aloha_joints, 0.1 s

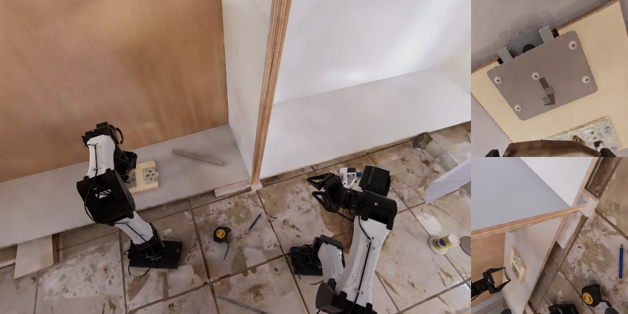R joints -20 45 65 -82 -46 37, 166 -241 292, 56 56 -61, -43 -43 -79, 60. L joints 27 94 79 -75 2 -58, 262 438 151, 1 -2 -100, 100 -9 2, 65. Camera -184 4 992, 54 1 -84, 4 -100 1
[0.471, 1.639, 1.385, -1.316, 0.030, -1.011, 0.69, -0.356, 0.778, 1.134, -1.430, -0.805, 0.642, 0.63]

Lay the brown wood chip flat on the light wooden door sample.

[0.420, 1.705, 1.372, -1.243, 0.011, -1.055, 0.66, -0.356, 0.778, 1.134, -1.430, -0.805, 0.642, 0.63]
